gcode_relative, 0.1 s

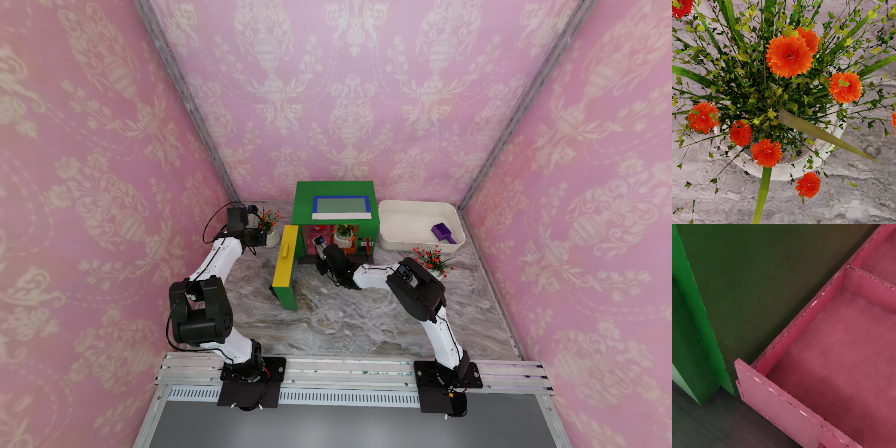R 401 123 58, 66 54 -51, 64 -77 0, 19. L 431 356 149, 64 0 -77, 1 -100 0, 49. Camera -100 40 889, 63 2 -78, 2 -100 0

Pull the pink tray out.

T1 G91 G1 X-14.8 Y-0.3 Z0.0 A0.0 B0.0 C0.0 S0.0
T2 G91 G1 X0.0 Y0.0 Z0.0 A0.0 B0.0 C0.0 S49.7
